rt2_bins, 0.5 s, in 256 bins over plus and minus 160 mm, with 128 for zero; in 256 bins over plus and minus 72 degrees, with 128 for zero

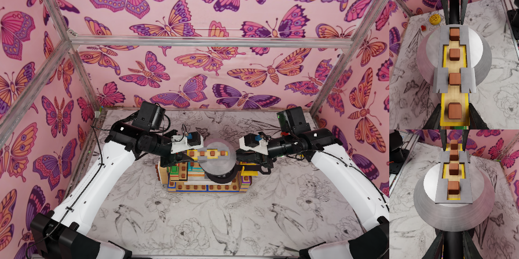R 281 -84 274, 12 82 -56, 97 3 24, 26. L 274 79 284, 18 -73 -66, -97 -2 -23, 31. Camera -116 71 879, 64 -1 -77, 0 -100 1

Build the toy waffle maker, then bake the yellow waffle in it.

0 127 128 129 128 127 128 145 128 128 128 128 128 128 210
